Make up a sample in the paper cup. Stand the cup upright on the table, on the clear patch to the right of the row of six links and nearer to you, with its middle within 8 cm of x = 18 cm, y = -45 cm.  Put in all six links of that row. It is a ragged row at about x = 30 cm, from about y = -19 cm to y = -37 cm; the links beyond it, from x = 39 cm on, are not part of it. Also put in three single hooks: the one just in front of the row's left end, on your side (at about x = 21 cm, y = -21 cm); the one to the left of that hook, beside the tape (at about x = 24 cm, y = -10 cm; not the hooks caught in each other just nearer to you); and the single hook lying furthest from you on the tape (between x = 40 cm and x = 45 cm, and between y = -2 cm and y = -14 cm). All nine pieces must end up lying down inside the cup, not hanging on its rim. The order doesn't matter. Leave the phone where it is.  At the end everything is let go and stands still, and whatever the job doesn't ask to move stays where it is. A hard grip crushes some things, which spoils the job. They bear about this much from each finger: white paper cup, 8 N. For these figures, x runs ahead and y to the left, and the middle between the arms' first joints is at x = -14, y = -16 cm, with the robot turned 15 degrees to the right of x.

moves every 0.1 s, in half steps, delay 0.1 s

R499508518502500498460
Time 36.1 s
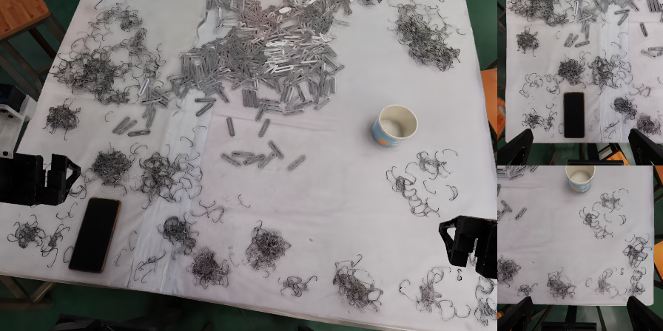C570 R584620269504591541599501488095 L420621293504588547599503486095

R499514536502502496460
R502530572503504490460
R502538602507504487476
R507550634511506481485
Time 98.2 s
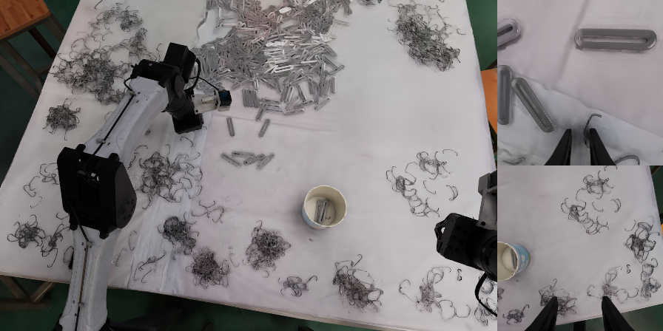C570 R588640272512593535595500468045 L466692351521597514524508403020

L498512496
L498512496
L498510496
L498510496
L498510496
L498514496
L498516496
L498516496496498500495
L498516496496498500495
L498516496496498500494
L496516498498498500495
L496516498498498500495
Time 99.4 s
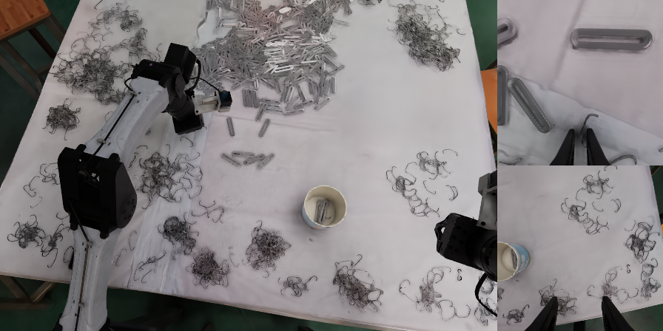C570 R588640272512593535595500468045 L466692350521597512524507403013

L496516500498498500495
L496516500498498500495
L494516504
L494516502
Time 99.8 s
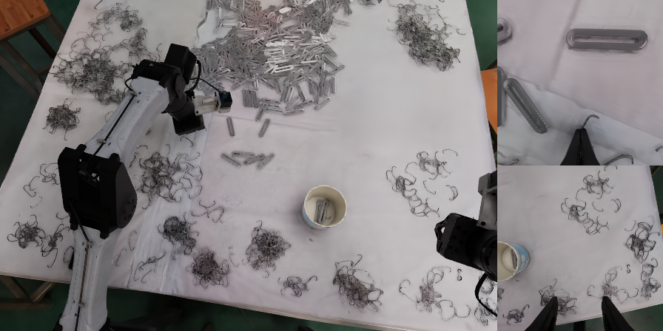C570 R588640272512593535595500468045 L466692350521597512524506403002

L496516502
L496516502
L496494504504500500500
L498472504506500500500
L499436508514498497500
L499400510522498494500
L512378503526502494500
L526354500531506491500
L563348481533514489500
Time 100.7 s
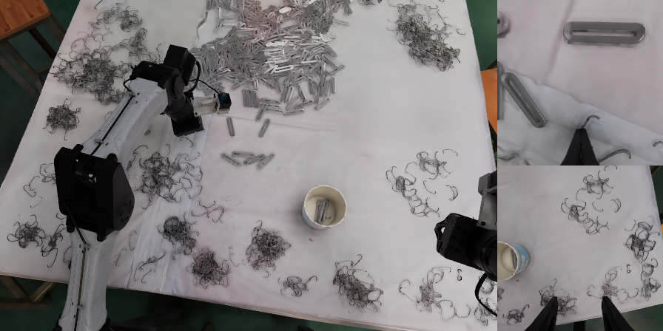C570 R588640272512593535595500468045 L465691348520597512524507403002

L595348462533522489500
L624360444531528489500
L639372433531532489500
L639382427527532490500
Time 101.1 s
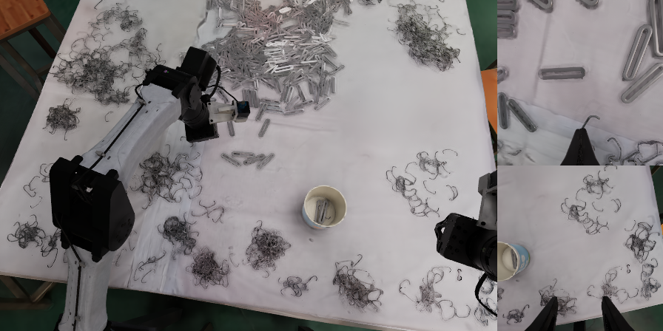C570 R588640272512593535595500468045 L479682339521597515512513402002

L634382425527532488500
L631378429527530486500
L628378425527528486500
L630376423525528486500
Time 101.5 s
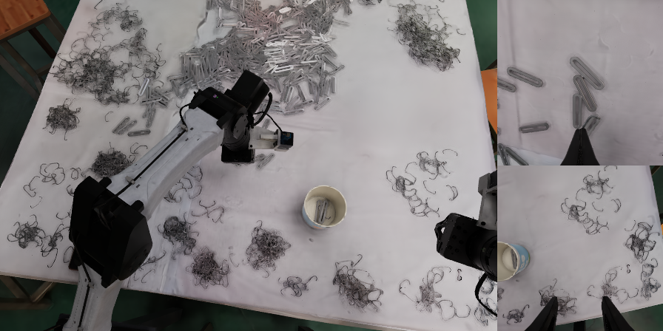C570 R588640272512593535595500468045 L501678325522596515491517402002

L632374421525528484500
L634378423525528482500
L628404419519526486500
L610436427513524489500
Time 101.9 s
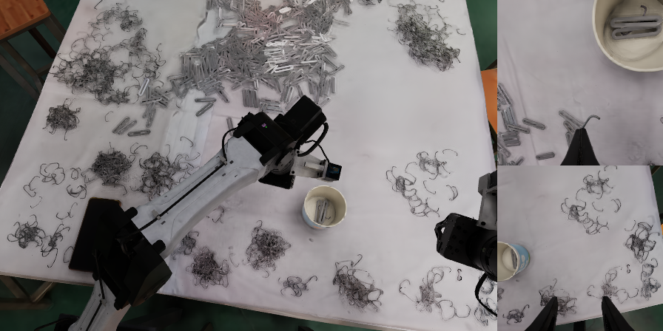C570 R588640272512593535595500468045 L524668310528594519472526408002

L597464434509520493500
L570478448508514495500
L561472459507512491500
L546458474507508489500
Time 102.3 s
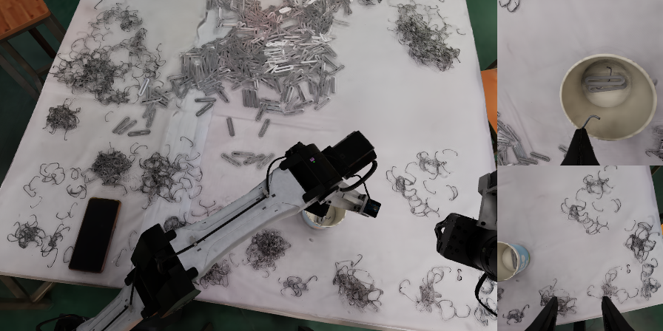C570 R588640272512593535595500468045 L540671298528594517459528413002

L541448485507506485500
L533442491507504485500
L525444492507504485500
L523446490507504487500
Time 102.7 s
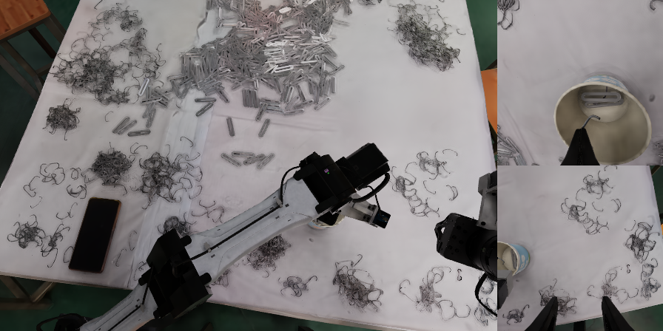C570 R588640272512593535595500468045 L544673296528594517456529415002

L523446490505504488500
L520446494505502486500
L516444499505502486500
L510442499505500486500
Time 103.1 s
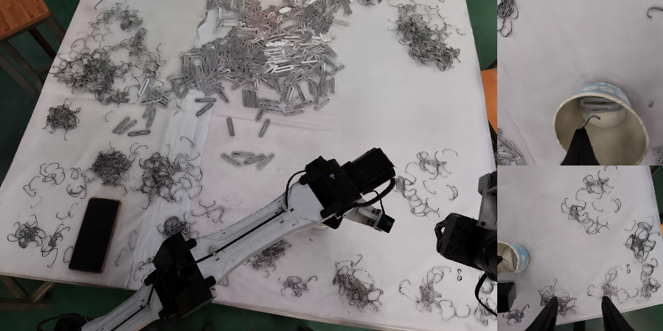C570 R588640272512593535595500468045 L546673294528594518454529416001

L512440501505500486500
L512440501505500486500
L512438501505500486500
L512440501505500486500
L510444499503500486500
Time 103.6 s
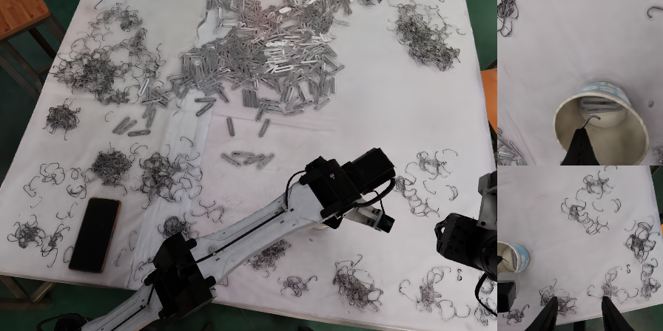C570 R588640272512593535595500468045 L546673294529594518455530416001

L506452498503500490500
L506458498501500490500
L504470498501500492500
L504488498
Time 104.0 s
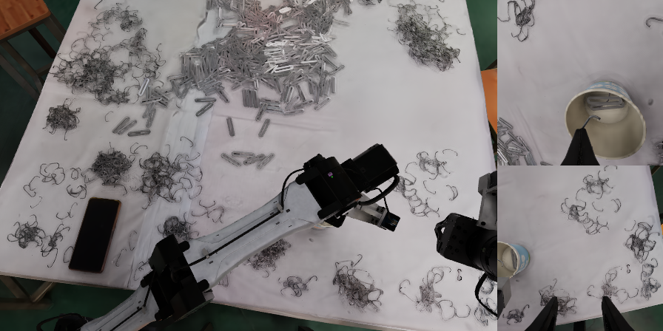C570 R588640272512593535595500468045 L547667294533592519456533417001

hold
L500514500
L498518500
L498518500
